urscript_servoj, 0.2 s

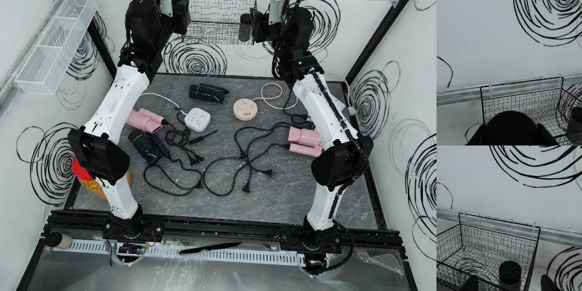R joints 22 111 119 -4 0 0, 549 -84 468, 93 37 6, 37 -93 1, 54. L joints -15 105 114 -4 0 0, 542 155 489, 96 -27 8, -27 -96 0, 42. Camera -140 4 870, 49 3 -87, 6 -100 0
servoj([0.3787, 1.9380, 2.0734, -0.0731, -0.0050, 0.0000]) # right
rq_move(108) # right
servoj([-0.2635, 1.8259, 1.9878, -0.0720, 0.0032, 0.0018]) # left
rq_move(140) # left

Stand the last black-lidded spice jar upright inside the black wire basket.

rq_move(107) # right
servoj([-0.2583, 2.0102, 2.2276, -0.1255, 0.0091, -0.0010]) # left
rq_move(159) # left
